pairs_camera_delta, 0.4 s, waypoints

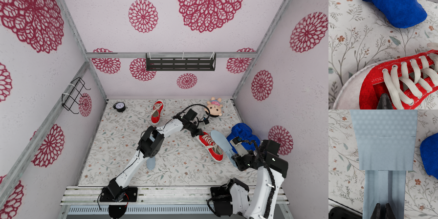R 370 256 719, -20 19 96, 92 -30 25, 7. L 265 171 943, 78 48 41, 4 61 -79, 0. Camera 890, 0 -64 -77

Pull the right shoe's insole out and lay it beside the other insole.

R: position x=+0 y=+1 z=+1 rotation rx=-0.1 ry=+0.1 rz=+0.3 grip=-7 | L: position x=-12 y=-26 z=-25 rotation rx=+1.9 ry=-0.9 rz=-1.8 grip=+13
